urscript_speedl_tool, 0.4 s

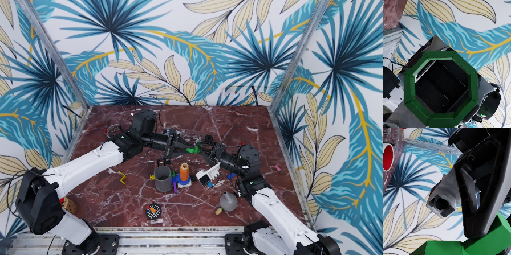R 38 608 385, -85 4 52, -13 -98 -13, 47. L 4 586 366, 96 25 -9, 26 -82 51, 17. Camera 883, 1 78 62, 100 -1 0

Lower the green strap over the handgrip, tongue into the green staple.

speedl(in_tool([0.002, -0.003, 0.000, 0.00, 0.00, 0.02]), a=5) # right
rq_move(162) # right
speedl(in_tool([-0.001, 0.003, 0.000, -0.02, 0.00, 0.02]), a=5) # left
rq_move(173) # left
